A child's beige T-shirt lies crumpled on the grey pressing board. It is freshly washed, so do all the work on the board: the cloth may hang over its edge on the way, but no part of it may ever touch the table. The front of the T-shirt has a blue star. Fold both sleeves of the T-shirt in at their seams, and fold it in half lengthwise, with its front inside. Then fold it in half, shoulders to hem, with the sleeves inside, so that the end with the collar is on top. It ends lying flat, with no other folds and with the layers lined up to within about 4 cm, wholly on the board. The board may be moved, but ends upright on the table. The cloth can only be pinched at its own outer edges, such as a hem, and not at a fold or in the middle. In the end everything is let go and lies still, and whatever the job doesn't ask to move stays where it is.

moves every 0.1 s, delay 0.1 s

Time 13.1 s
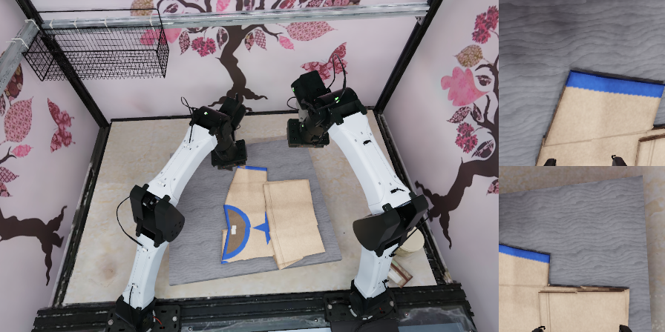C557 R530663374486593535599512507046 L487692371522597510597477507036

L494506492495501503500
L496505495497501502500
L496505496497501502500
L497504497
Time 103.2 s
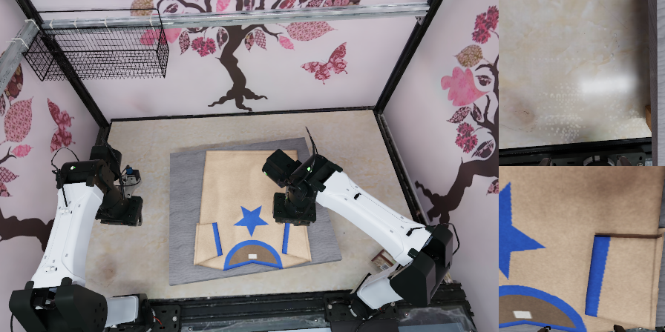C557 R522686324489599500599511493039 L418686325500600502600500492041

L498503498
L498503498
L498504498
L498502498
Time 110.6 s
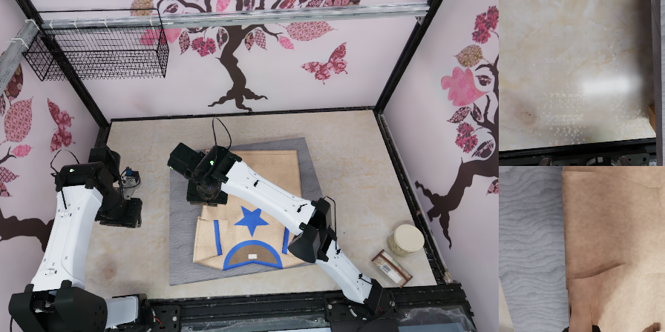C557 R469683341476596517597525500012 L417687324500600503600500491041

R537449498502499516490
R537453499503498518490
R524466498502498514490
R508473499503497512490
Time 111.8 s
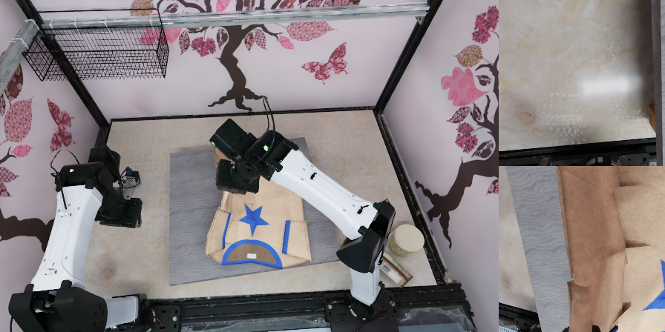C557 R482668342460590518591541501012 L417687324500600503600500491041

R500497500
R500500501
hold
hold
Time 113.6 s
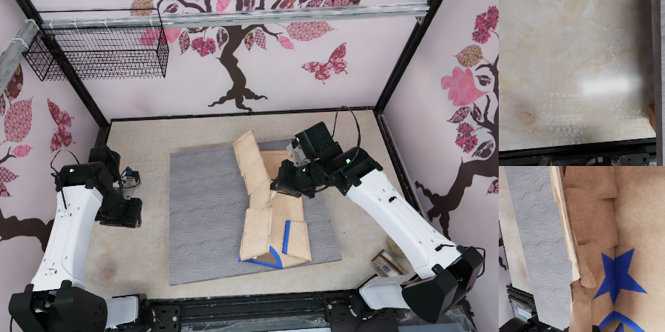C557 R515671341438576520577563495012 L417687324500600503600500491041

R515524501503495518490
R512524502504495518490
R511525501504495516490
R514525501504495517490
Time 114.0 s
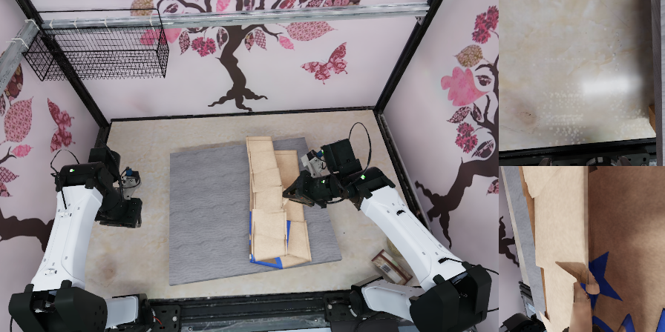C557 R523681341429567519568573494012 L417687324500600503600500491041

R516524501505495518490
R514519500505495517490
R515517499505495518490
R518515499505495520490
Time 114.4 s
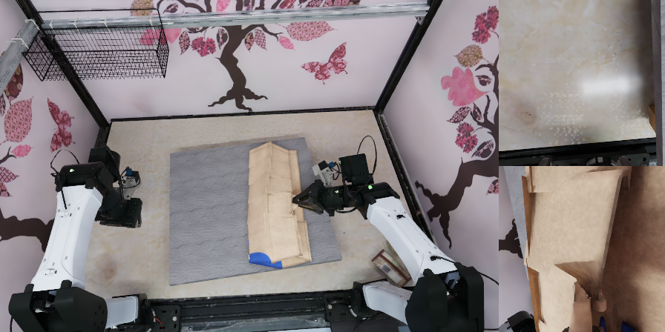C557 R530690341420556521557582495012 L417687324500600503600500491041

R523517498504495520490
R521516496502495518490
R514510494503494516490
R505503491502494512507
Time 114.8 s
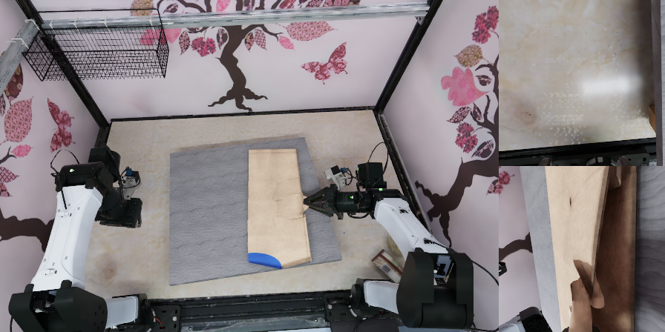C557 R539696344413544523544590497012 L417687324500600503600500491041

R499501490500495509500
R496500490499496507517
R496501492497498506517
R510493489496499505520
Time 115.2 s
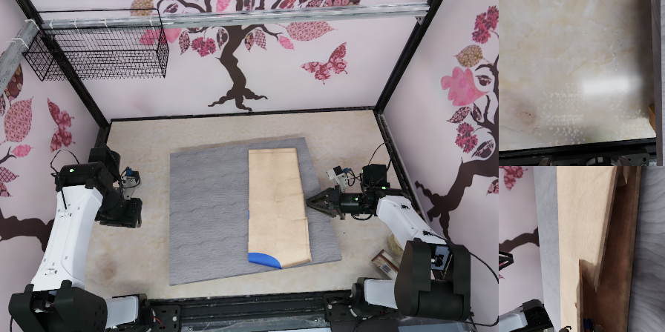C557 R540695343411540521541591502026 L417687324500600503600500491041

R523485487495499505509
R521485489496499504505
R508488490497497504500
R497494488497497504500
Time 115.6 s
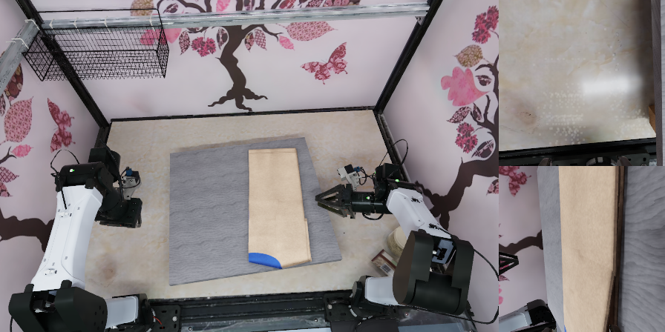C557 R547692343411539523540591502035 L417687324500600503600500491041

R495496491496498504500
R496496495497499504500
R497496496497499504500
R497497497497499503500
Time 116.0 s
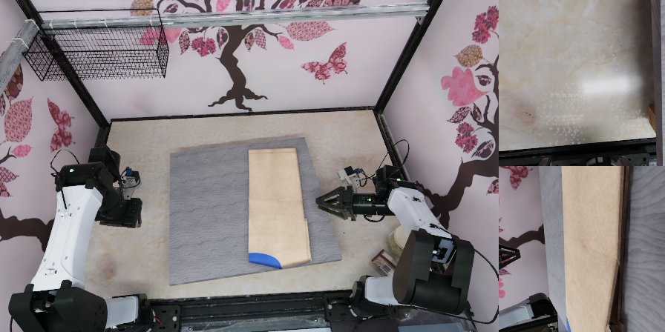C557 R546692340410538521539592500035 L417687324500600503600500491041

R498498499
hold
R500499502
hold
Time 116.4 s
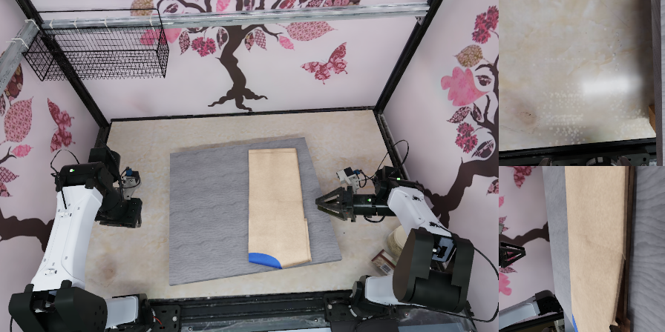C557 R546691340409537520537593499035 L417687324500600503600500491041

hold
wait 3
L514499496501507498500
L529498492502514497500
L527498492502514497500
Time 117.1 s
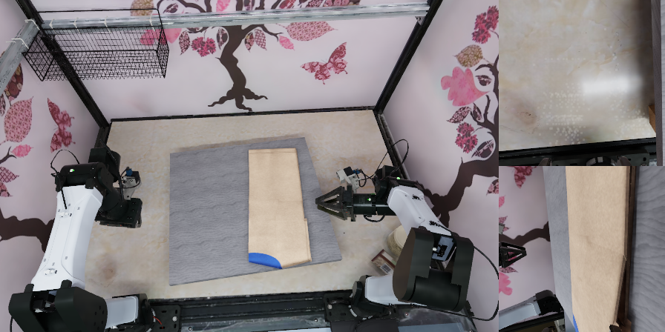C557 R546691340409537519537593499035 L419688324500600502599500487041

L534495490504517496500
L537493489505519494500
L531495490504515495500
L535495489504517494500
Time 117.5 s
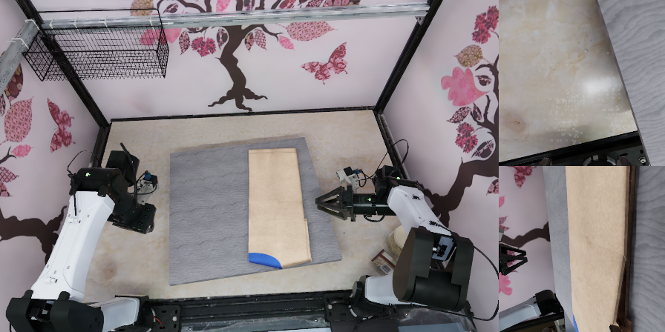C557 R546691340409537519537593499035 L429687321503600504595498469041

L538496489504519493500
L531496491504516494500
L536495491505518493500
L539495492505519492500
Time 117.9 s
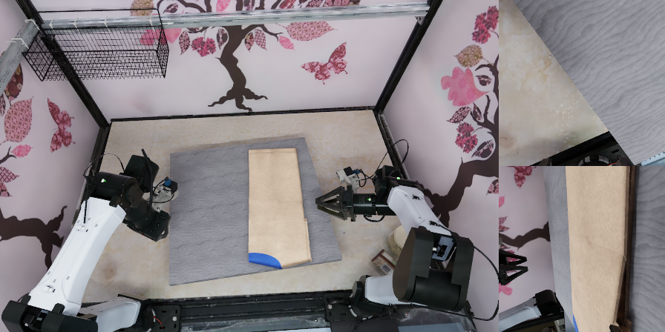C557 R546691340409537519537593499035 L438687318508600505589495454041

L533496494505515493500
L536496493505517493500
L539496492505519492500
L533496493505516493500
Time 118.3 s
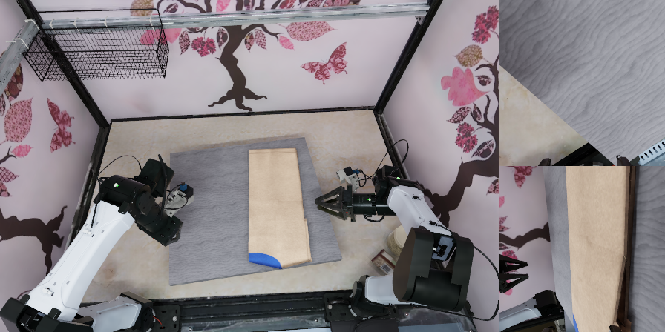C557 R546691340409537519537593498035 L448687316512599505579494439041

L536496492505517492500
L539496492505519492500
L533496494504516493500
L538497493504518492500
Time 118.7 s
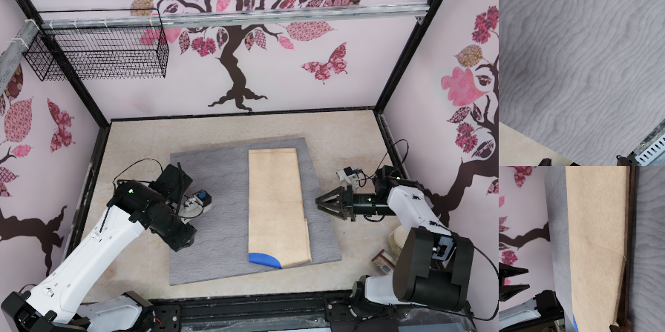C557 R546691340409537519537593498035 L458686313517598505565492425041

L541498493504519491500
L535497496504516492500
L540498494504518491500
L543498493504520491500
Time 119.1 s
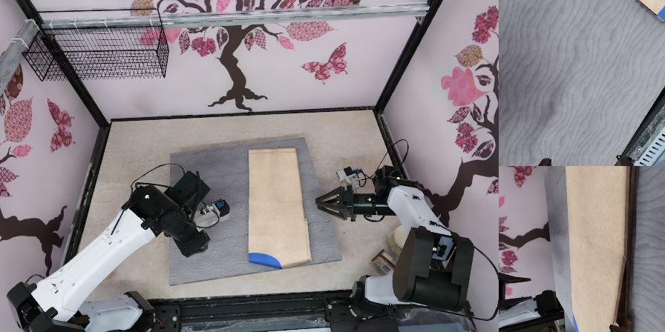C557 R546691340409537519537593498035 L466687311521598504553492416041

L537498495504516492500
L541498493504519491500
L544498494505520490500
L538497496504516491500
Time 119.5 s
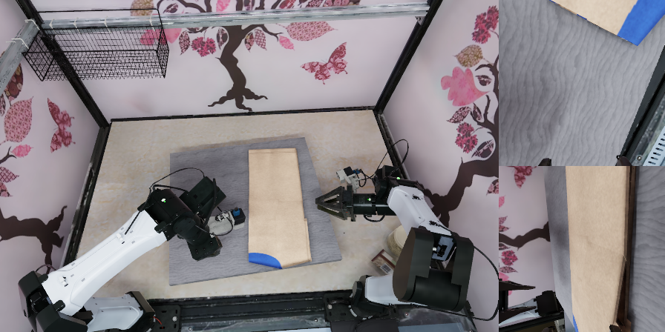C557 R546691340409537519537593499035 L476689309524597501537492408041

L543498493504519490500
L546498493504521489500
L540495495504518489500
L545497493504520489500
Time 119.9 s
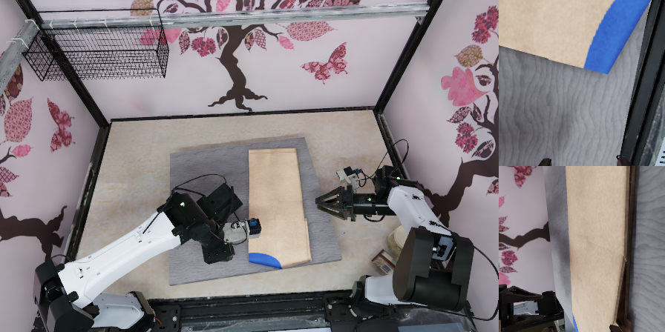C557 R546691340409537519537593499035 L485693306527596497520492402041

L548497493505521488500
L543495494504518489500
L546497491504520488500
L545496492504520488500
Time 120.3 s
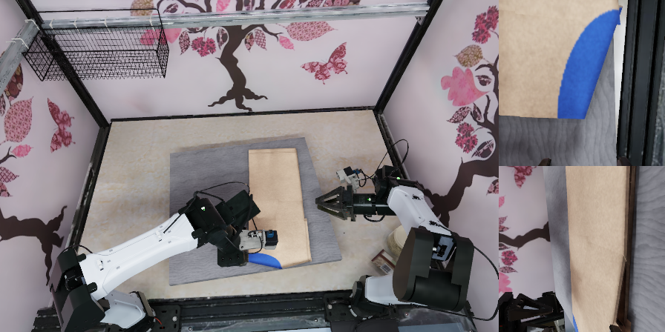C557 R546691340409537519537593499035 L494696304529595494504493400041

L542495493504518488500
L540497492503517489500
L536497494503515489500
L534497494502514489500
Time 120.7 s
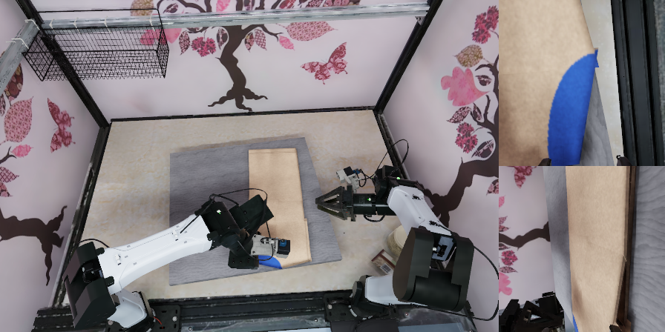C557 R546691340409537519537593499035 L502699303532594492488495401041

L531496494502513490500
L526496495501509491500
L523496496501507491500
L520496496501505492500
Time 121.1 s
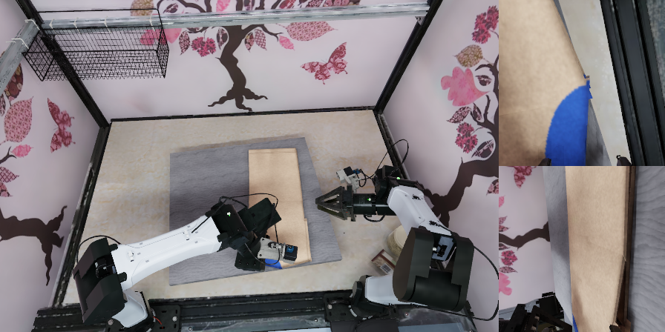C557 R546691340409537519537593499035 L506701302534594490481496402041

L518499496501504493500
L516502494500504494500
L514505494499503495500
L512504495499503496500
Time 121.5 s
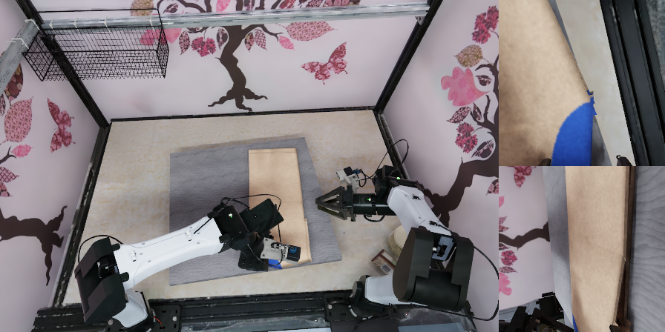C557 R546691340409537519537593499035 L509702302536593491479498402041

L511502495499503496500
L510499494499503496500
L510498494499503496500
L509498494499503496500
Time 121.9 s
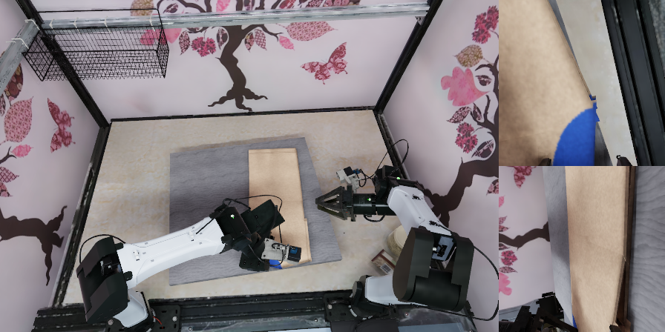C557 R546691340409537519537593499035 L509703302536593491479498402041

L509498494499503496500
L508499495499502497500
L505499496
L502500498
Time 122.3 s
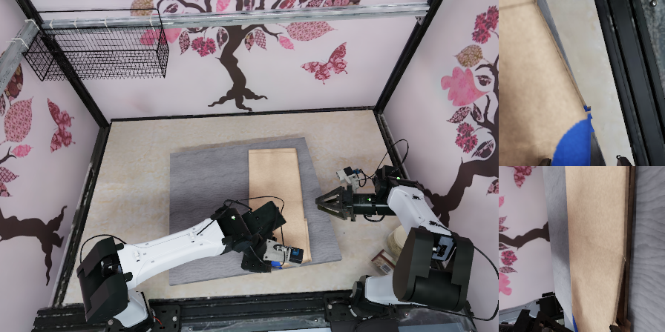C557 R546691340409537519537593499035 L511702301539592490477499403041

hold
hold
hold
hold
L500500501500500500489
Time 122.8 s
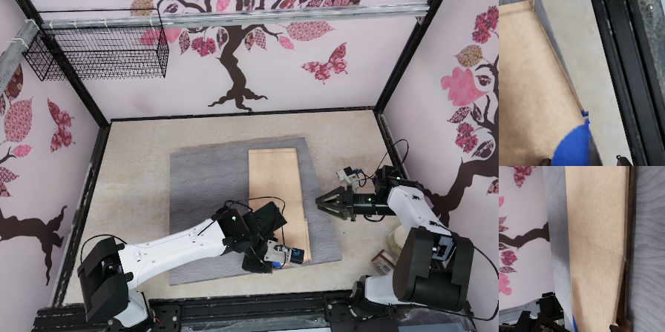C557 R546691340409537519537593499035 L512702301539591489477498403041

L500500502500500500489
L500500502500500500477
L500500502500500500484
L500500501500500500475
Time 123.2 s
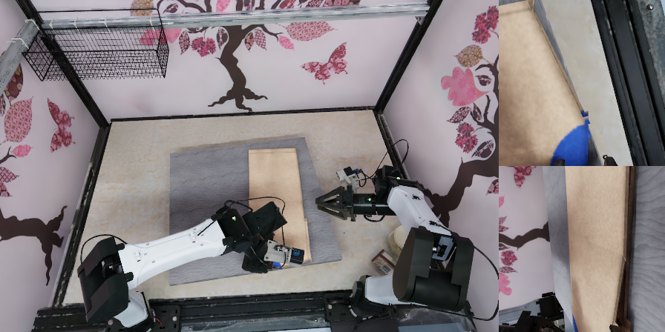C557 R546691340409537519537593499035 L512702301539591489477498403016

L500500501500500500484
L500487487500499495489
L499474473499498490489
L499462461498496487489
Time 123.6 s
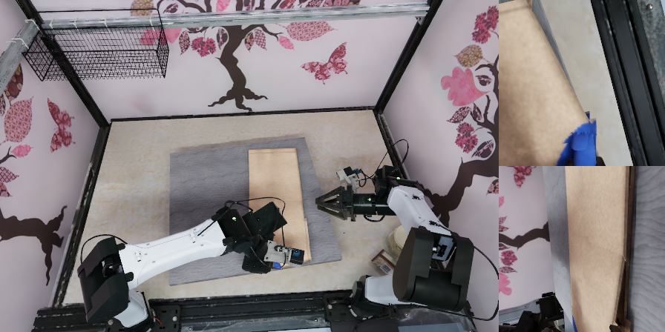C557 R546691340409537519537593499035 L511703299540591489477498403012

L500450455498494485490
L502443470495492486490
L501444486492490489490
L501447511490490493490
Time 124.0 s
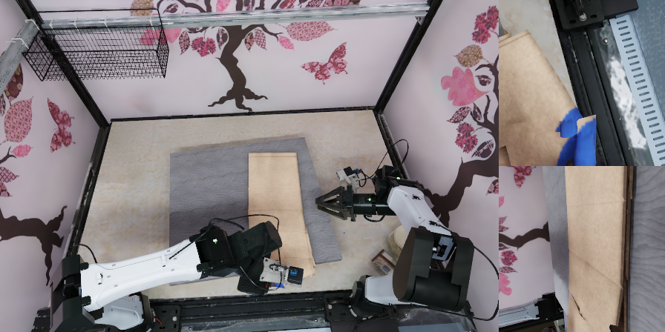C557 R546691340409537519537593499035 L512689286551585488478499402012

L501445528490490494490
L499460524493493496490
L497481510495497499490
L495496496496500502490
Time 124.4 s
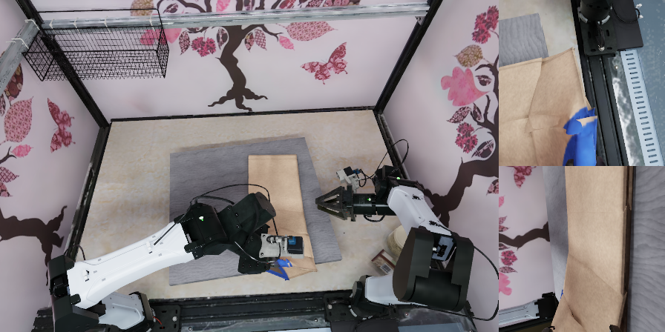C557 R546691340409537519537593499035 L513676296558580488489494401012

L496497494497501501490
L498495496
L500494498
L500493499
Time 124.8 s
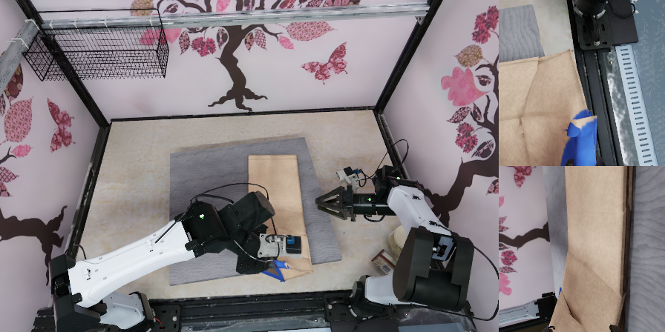C557 R546691340409537519537593499035 L512677294556581486488491401012

L501493500
L501494500
L501496500
L500498500
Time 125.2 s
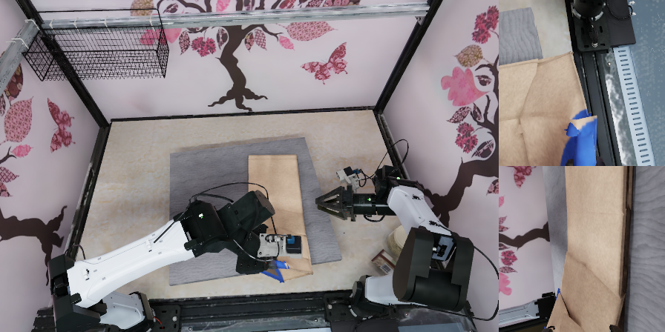C557 R546691340409537519537593499035 L512676294557581485488491401012

hold
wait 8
L501487517498500500490
L501475534495499500490
L502469548497498499490
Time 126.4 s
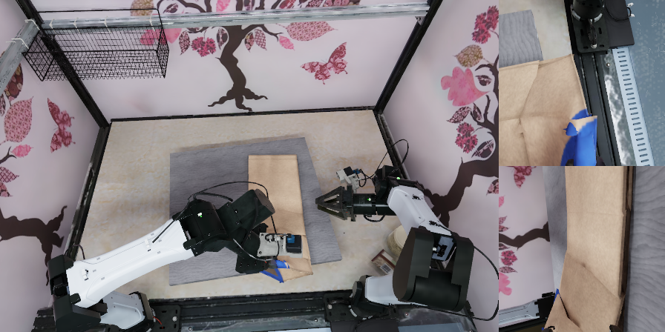C557 R546691340409537519537593499035 L513670297560579486488491401012

L499478552499498501490
L496491543501499504490
L496495538502499504490
L496499534502498504490
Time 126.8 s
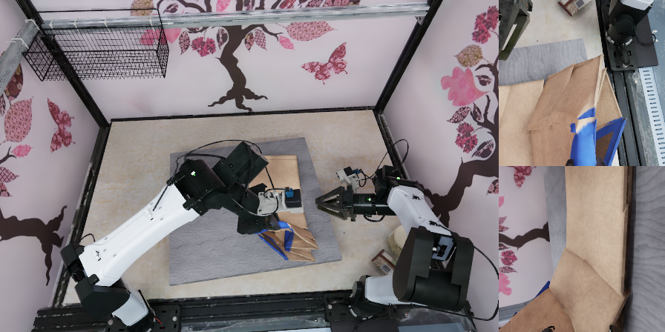C557 R546691340409537519537593499035 L514659315563577492493495400012

L497500536502498504490
L498500540502497503490
L499502541501496503490
L498504542497496501490
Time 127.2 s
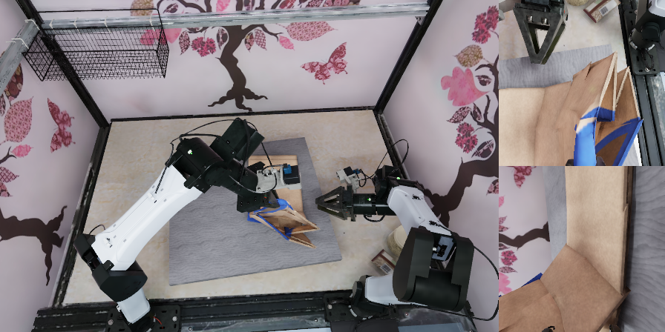C557 R546691340409537519537593499035 L513654327565576499497501400012

L499505542494497499490
L499507539492498498490
L499511539487499494490
L499513538483500490490
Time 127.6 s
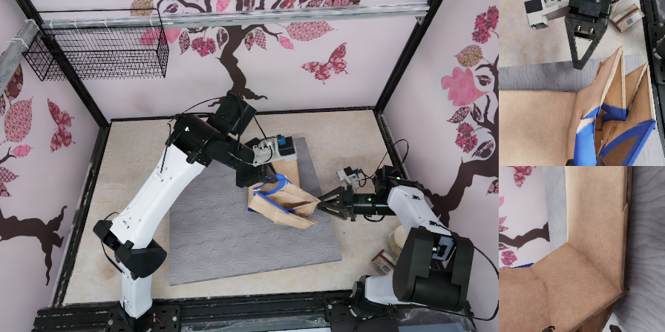C557 R546691340409537519537593499035 L513651341569572501502498400012

L499514526484501491490
L497516527485501490490
L496516529486501489490
L497516530487501489490
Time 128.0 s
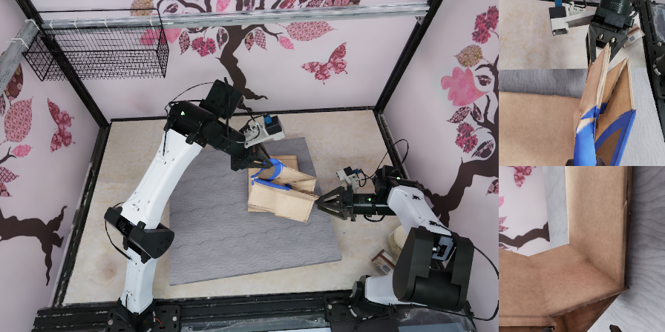C557 R546691340409537519537593499035 L510651349577564494504486401012

L497523541489499490490
L498524544493497491490
L499520542496497491490
L501523542500497494490
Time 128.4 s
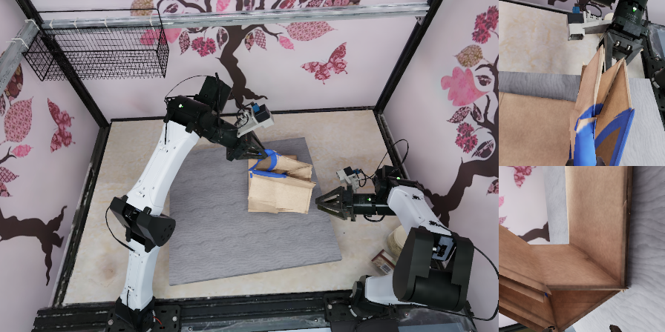C557 R546691340409537519537593499035 L508656361582556493506479402012

L503531544502496497490
L505535544504495500490
L504540543503495501490
L502545543502495503490
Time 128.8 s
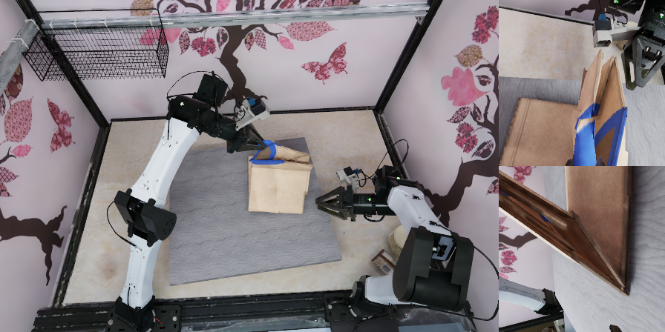C557 R546691340409537519537593499035 L509660370584554498508484402012

L500550543501495504490
L499557541499495505490
L498557538499495504490
L498548531499496503490
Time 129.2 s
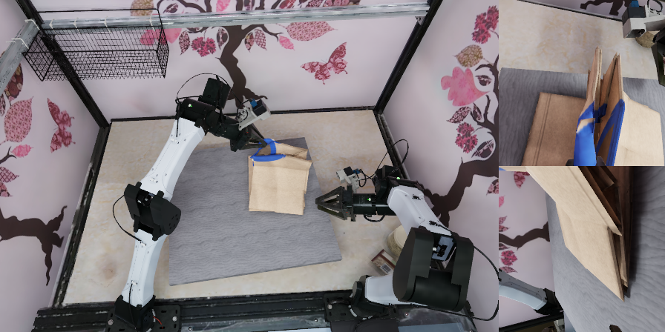C557 R546691340409537519537593499035 L509671380583555501511484402012

L498554529495497503490
L498560528492498503490
L497553523492498503490
L496550516489499502490
